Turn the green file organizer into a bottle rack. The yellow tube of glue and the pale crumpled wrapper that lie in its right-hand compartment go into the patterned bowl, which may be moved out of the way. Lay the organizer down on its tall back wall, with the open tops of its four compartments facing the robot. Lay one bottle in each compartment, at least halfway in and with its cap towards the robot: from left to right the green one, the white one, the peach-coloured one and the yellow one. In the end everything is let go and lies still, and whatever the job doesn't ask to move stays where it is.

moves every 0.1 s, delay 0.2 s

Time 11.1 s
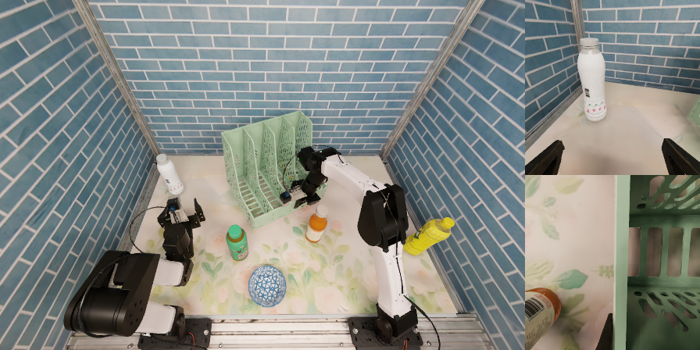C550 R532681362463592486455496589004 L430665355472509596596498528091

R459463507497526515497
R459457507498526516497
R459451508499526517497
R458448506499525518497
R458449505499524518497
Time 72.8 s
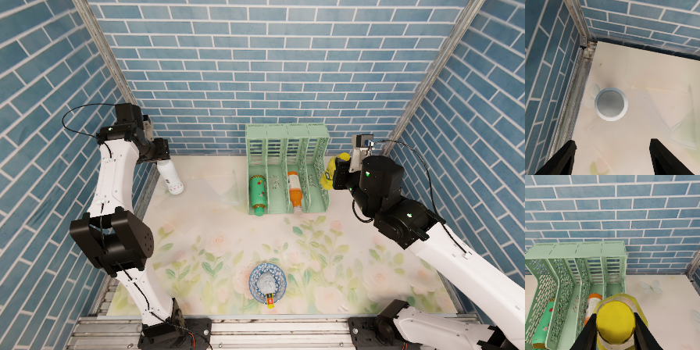C550 R559612358496528596600501504032 L408637386486581557597500524069

R499504500 L498501499
R499504501
R499503501
R499502501
R499502501
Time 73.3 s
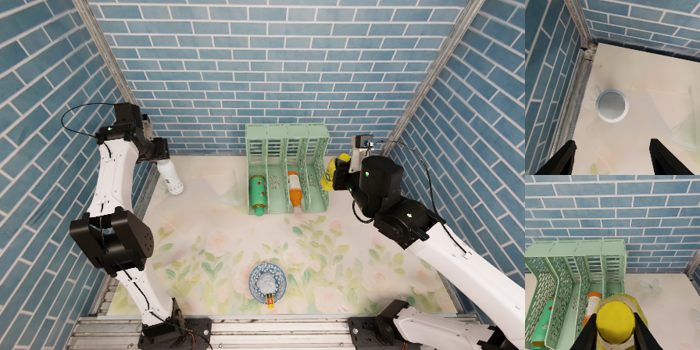C550 R558612358496529596600500504032 L408637386486581557597500524069

hold
hold
hold
hold
hold
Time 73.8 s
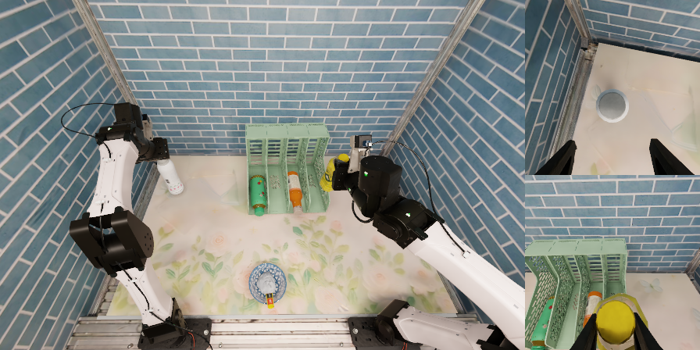C550 R558613358496529596600500504032 L408637386486581557597500524069

R500497507501496506490 L499510506
R499493515503493511490 L497519512
R499500524503494511490 L495530520
R501506530505497510490 L494539524
R497514530505498507490 L493539524
R496520528505498506490 L493535522
R496522527505499505490 L495520515502500500493
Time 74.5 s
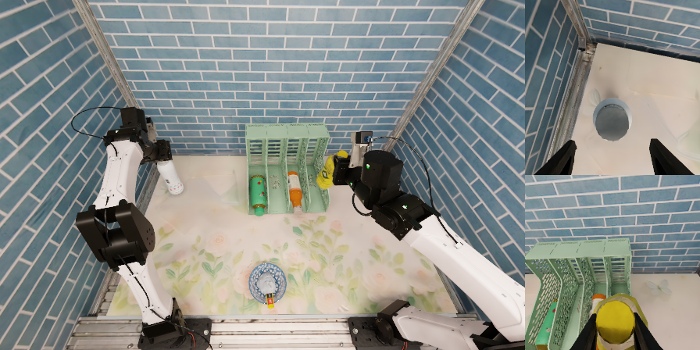C550 R559617366490530595599507508032 L406648392486582556597500524069

R498520527506499504490 L497508508502500500493
R498518531506499504490 L499501502502500500489
R499515535507499504490 L500500500501500500492
R498514541507500504490 L500501499500500500490
R498513544507499503490 L500500498500500500494
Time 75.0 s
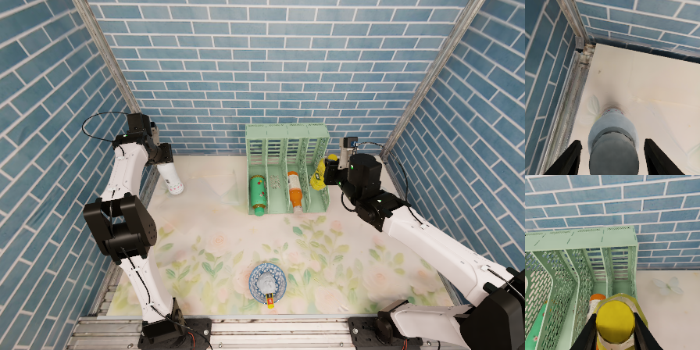C550 R557631377489532594599508509032 L405652396486581557597500524055

R498511547507499503490 L500500498500500500469
R498504549508499503490 L500500497500500500472
R497495550511499504490 L501500497500500500482
R497489549512499504490 L502500497499500499483
R497487541512500504490 L503500496499500499483
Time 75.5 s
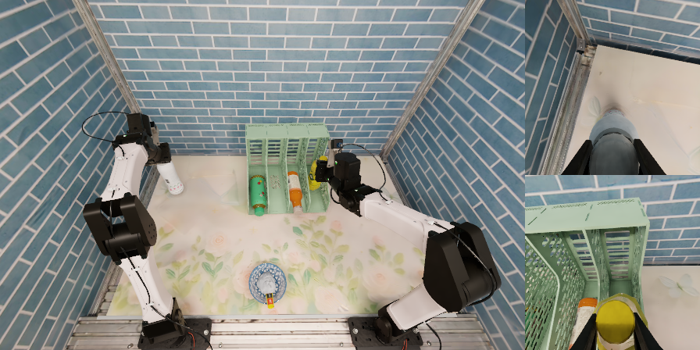C550 R557648393490537592599507508032 L404652396485581557597501524038

R498488533511500504490 L503500496
R500493520509500503490 L503486496
R501498512507499502490 L503472496
R503502495505498501490 L505455495
R504505481504498501490 L506439499503500500490
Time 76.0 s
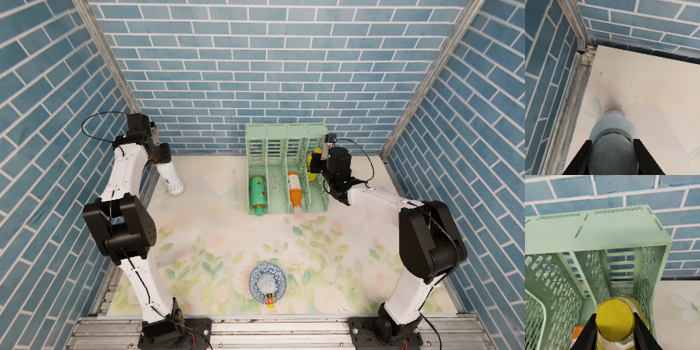C550 R555650404490530595599509508032 L405652395486582555597501524038

R506511467502498500490 L517423498511500503490
R506517457499497499490 L528414494515500505490
R507525453496497498490 L546420488516500505490
R504533451494497496490 L559418484517500506490
R502543452491497495490 L564415482520500506490
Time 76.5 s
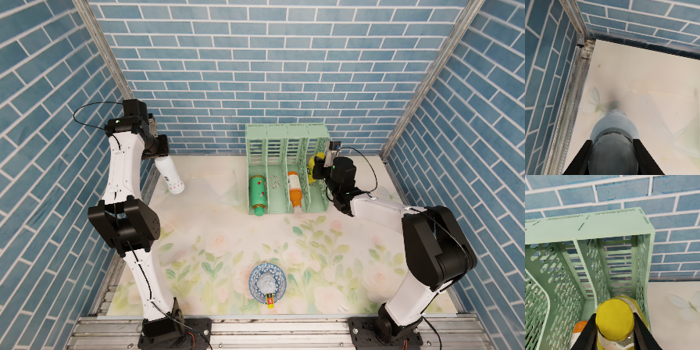C550 R558650395488523597599510510031 L412641392487586550597501523037

R503552453489498494490 L562416480522499506490
R504562455486499494490 L557424479522497505490
R506571456483499493490 L553433479521496505490
R507582457479500492490 L552438480521496505490
R507592457475500490490 L552440481522496504490
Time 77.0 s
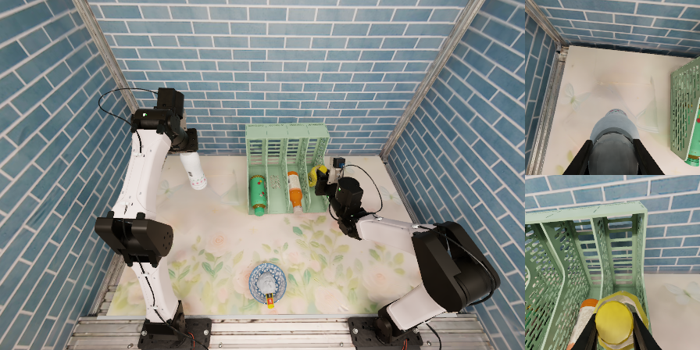C550 R557653381486516598599509513031 L442625383489581558599503515037

R507603458472500489490 L552440479524496503490
R507613459468500488490 L551439478526495502490
R508621461465500487490 L550439477527495500490
R508628462461499486490 L550438479529495499490
R509637461457498485490 L549442480529495497490
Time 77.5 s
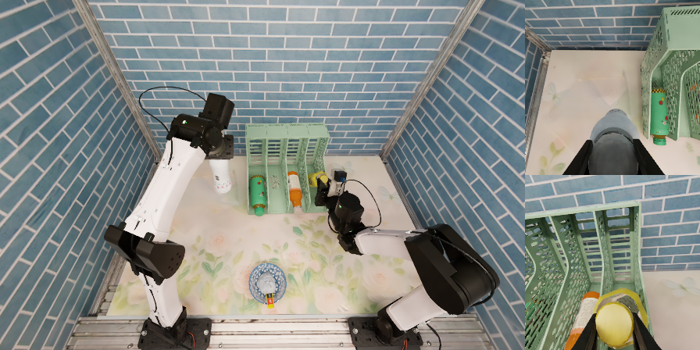C550 R557656375489509599599510510031 L471620372489576564599508507037

R510646458453498483490 L549444482530494496490
R511643457452497483490 L550449484530494493490
R513635457452498482490 L551452486531493492490
R500500500500500500490 L500500500500500500490
R500500500 L500500500500500500490
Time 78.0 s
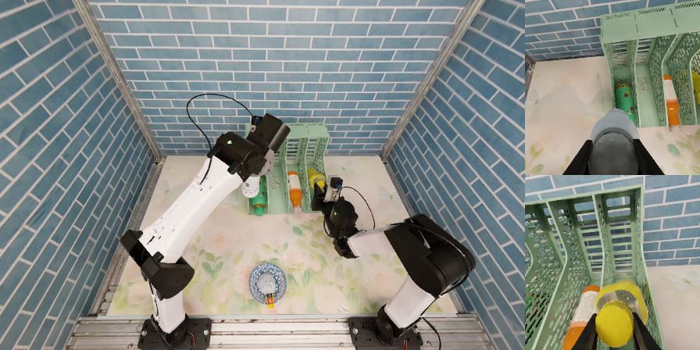C550 R556663375489510599599510510030 L498618360494568573599510499037

L487497507
L496487505507497502490
L505480505510499499490
L505476508511499497490
L503475510511498497490
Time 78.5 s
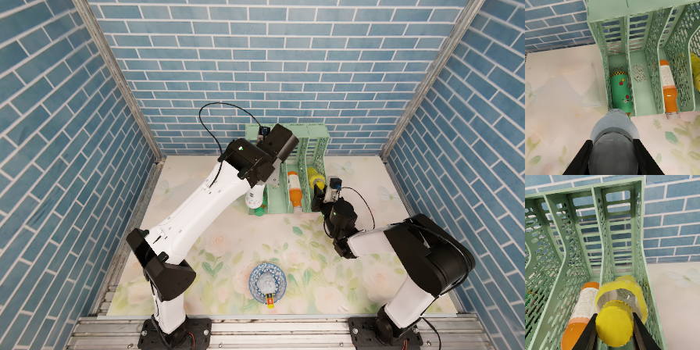C550 R556664375489511599599510510030 L497624358494574566599512496037

L502474511512497497490
L501474510512497497490
L501476510511497497490
L499480508509498498490
L497486505506498499490
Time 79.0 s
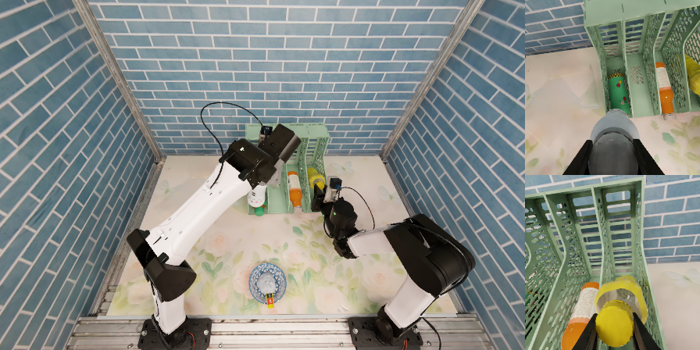C550 R556664375489511599599510510030 L499622359495572570599511497037

L497492502503499500490
L497496500
L498498499
L498499499
L499500498
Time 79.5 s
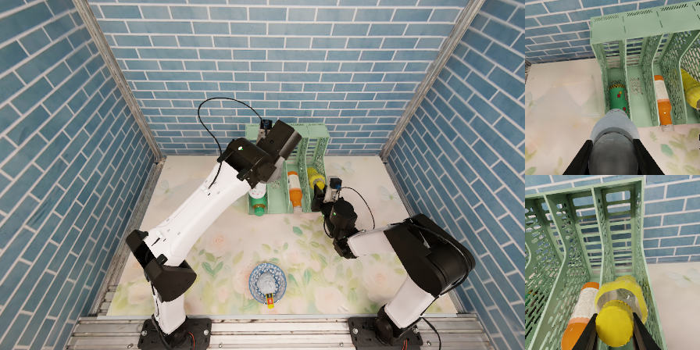C550 R556664375489511599599510510030 L499618361494568574600510499037

L499500498
R502501500500498500490 L499500498
R505500500500495500490 L499500498
R504500500500495500490 L499500498
R505502497499494500490
R506503495498493499490
R505506492497494499490
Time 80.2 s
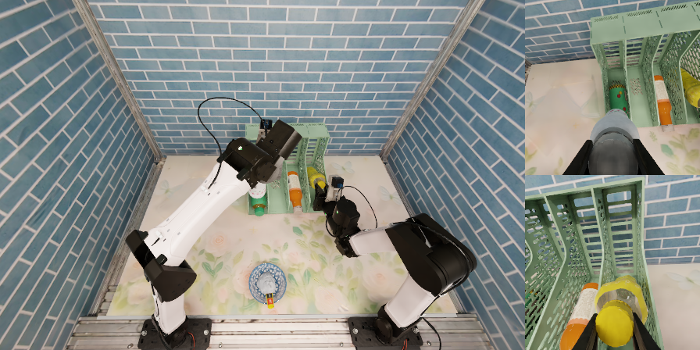C550 R557664376485511598598511514030 L498618360494568573599510499037

R503508489496496498490
R501509488496497498490
R503511487495499497490
R503513487494499497490
R503514487494499497490
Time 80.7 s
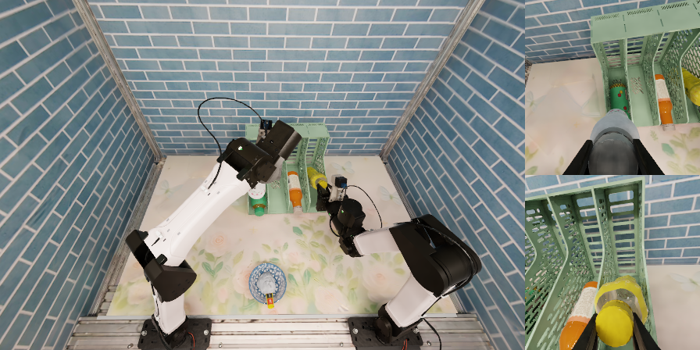C550 R558664376481511598598512518030 L498618360494568573599511499037

R503517487493499496490
R503519487492499496490
R503520487492499496490
R504522486491499496490
R504525485490499495490
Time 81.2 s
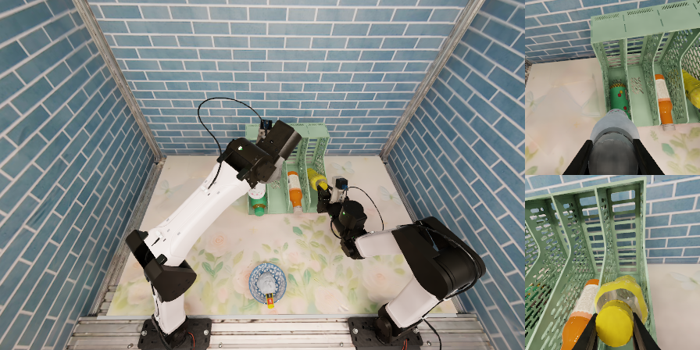C550 R558664374479511597597511520030 L498618360494568573599511499037

R504526485490499495490
R503528485489500495490
R503530485488500494490
R504531485487500494490
R503534484487500494490
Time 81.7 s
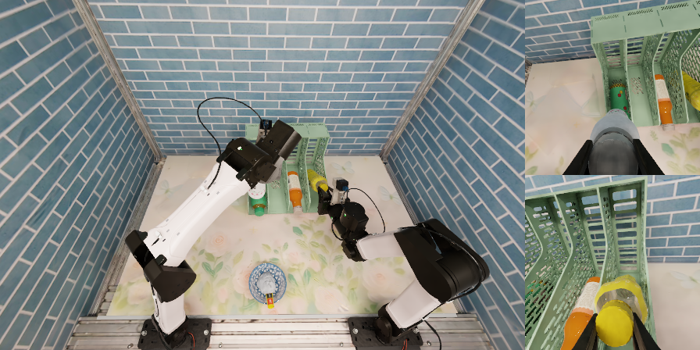C550 R558664372478511597597511520030 L498618360494568573599510499037

R503536484486500493490
R503538484485500493490
R503540483484501492490
R503542482483501492490
R503544482483501492490
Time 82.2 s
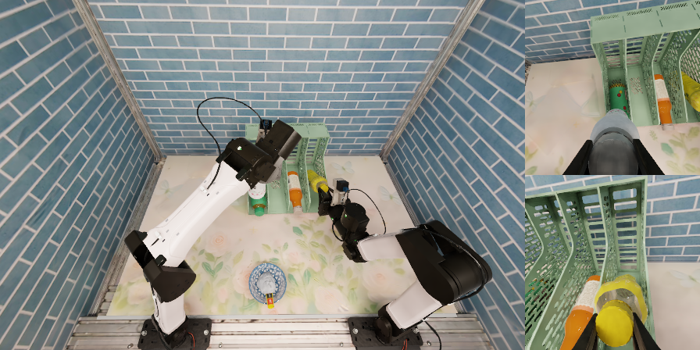C550 R559664371478512597597510521030 L498618360494568573599510498037

R504544482483501492490
R504543483484501493490
R504543484484501493490
R504542484484501493490
R504542484484501493490
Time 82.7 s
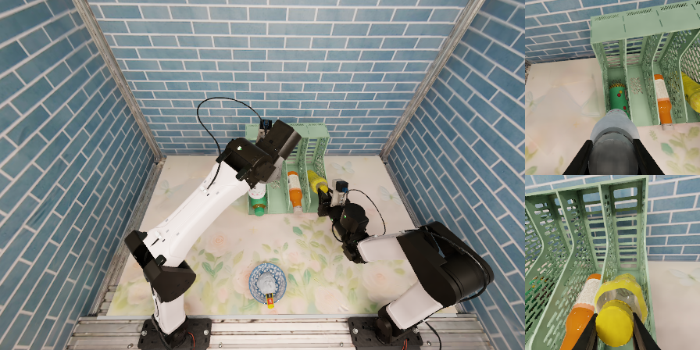C550 R558664371479513597597510520030 L498618360494568573599510498037

R504542484484500493490
R504540486485500493490
R504536490486500494490
R503533493487500494490
R502530494487500495490
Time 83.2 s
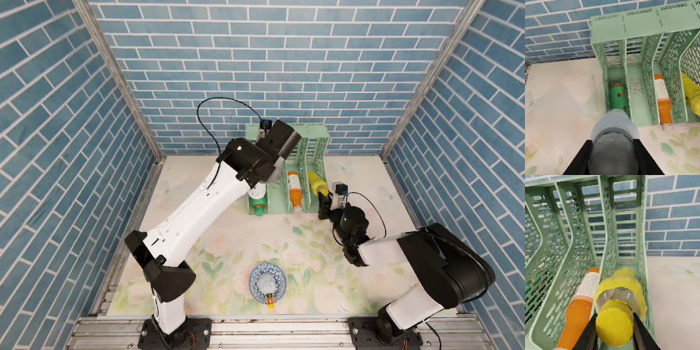C550 R559667368479516597598508519030 L498618360494568573599510498037

R502528495488500495490
R501524496490500496490
R500516497493499498490
R498507499497499500490
R497502500
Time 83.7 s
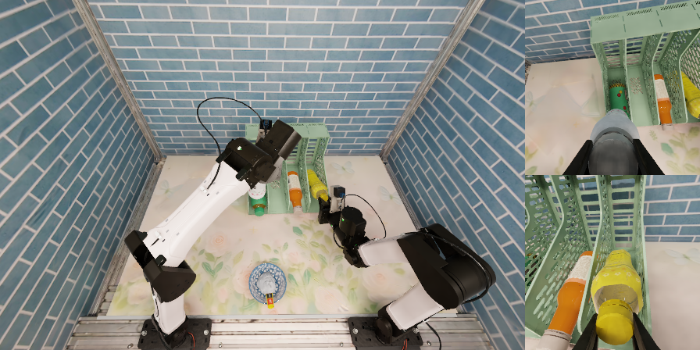C550 R560674367482527595598505517029 L498618360494568573599510498037

R497499501
R497498501
R496498501
R496498501
R497497501
R497497501
R497497501
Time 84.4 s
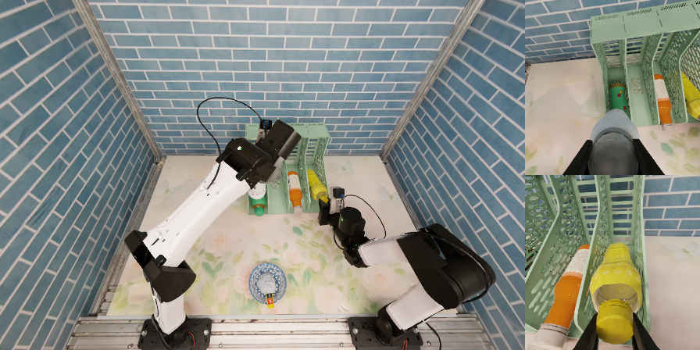C550 R560675366482528594598505517029 L498618360494568573599510498037

R497497501
R497497501
R497497501
R496506498498500498490 L506466506517494495490
R494516495495501496490 L512432511535488490490
R494526493491503494490 L533440505536490489490
R495535491488504493490 L550457498532492488490
R496538491486504493490 L551482494523495490490
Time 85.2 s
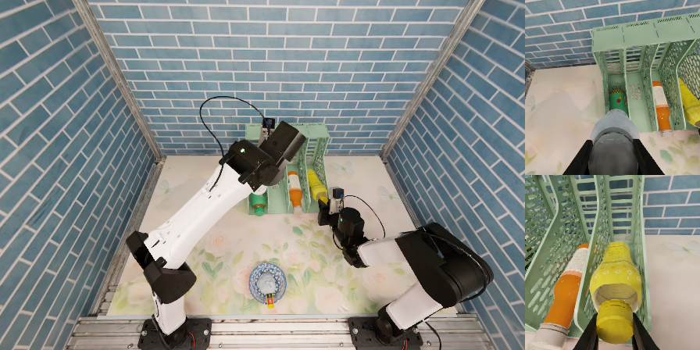C550 R560677366484530594599505515029 L503611361494556583600508502037

R498540492485503493490 L547503495515496494490
R499539494486503494490 L529513503509494497490
R500536495487503495490 L515514509506493500490
R500525496491502496490 L504512512504492501490
R501513497495502496490 L501509511504493501490
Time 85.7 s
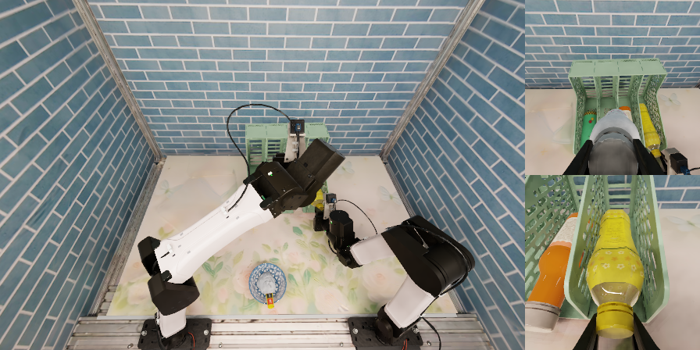C550 R559688364488542590599503511029 L519605355501541591600497500037

R501505499498501497490 L502508510504494501490
R501502499499501497490 L503509510503495501490
R501502499499501497519 L503509509502496501490
R501501499499501497519 L502508506501497501490
R502500500500502497515 L500505503
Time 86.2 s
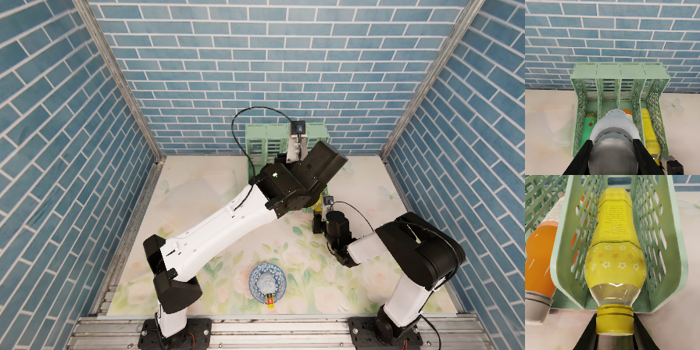C550 R558693363489548587599502512032 L520606357497538592600497504037

R510498503501505497500 L498500501
R511497503501505497500 L498497500
R510497503501505497500 L498497500
R509486496501504498500 L499498499
R508473490502503499500 L499498499
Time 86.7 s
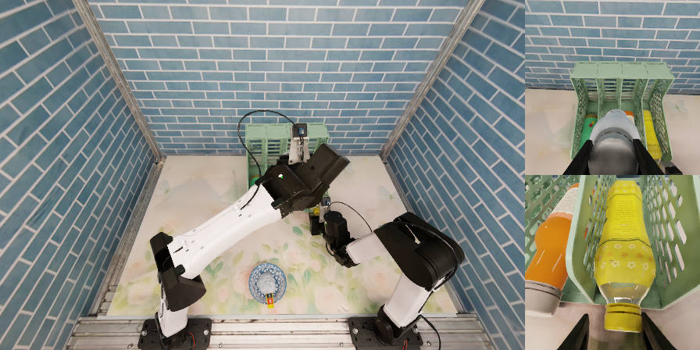C550 R556694362487550586599502513046 L520608358495538593600498506037

R510456480 L499498499
R513449471 L500498499
R528453465496499499500
R541462464491498497500
R549472461486496495500
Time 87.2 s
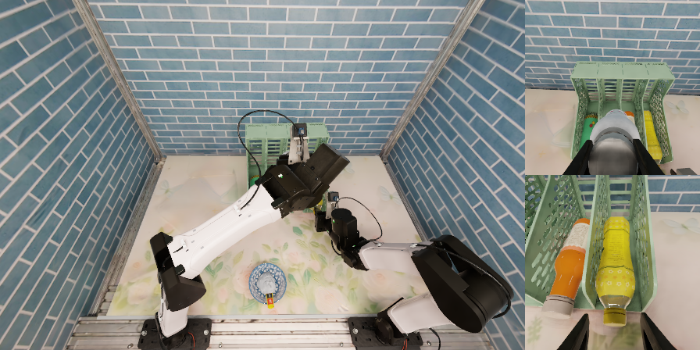C550 R559673358488542590599503512046 L520608358495537593600498506037

R550480459483495494500
R535486462482492495500
R524490465484491497500
R509503474486491498500
R499512481489492499500
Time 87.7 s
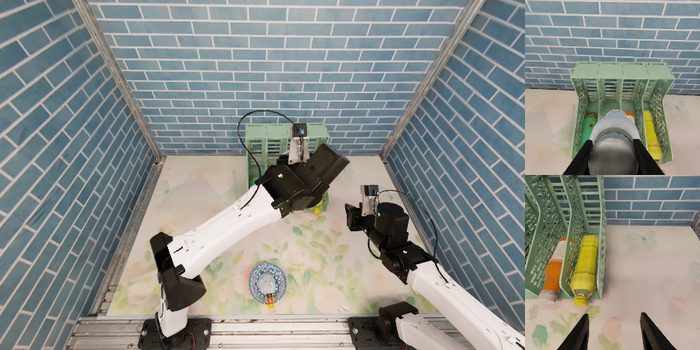C550 R580654347492548588600500509046 L520608358495537593600498506037

R494512488492494500500
R494506493496495501500
R496501497499497501500
R496498499500497501500
R497497500
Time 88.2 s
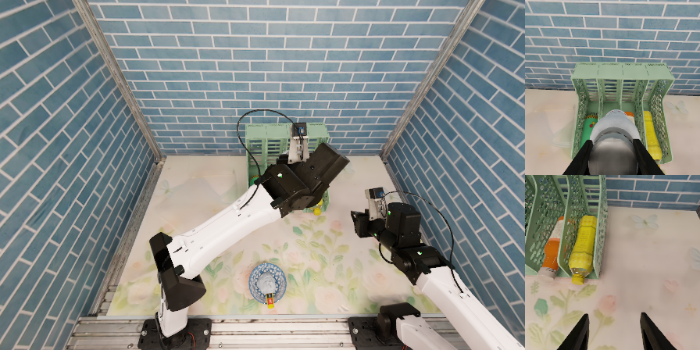C550 R581658342489557582599500513046 L520608358495537593600498506037

R498497500
R499496500
R500496501
R501496501
R501498501
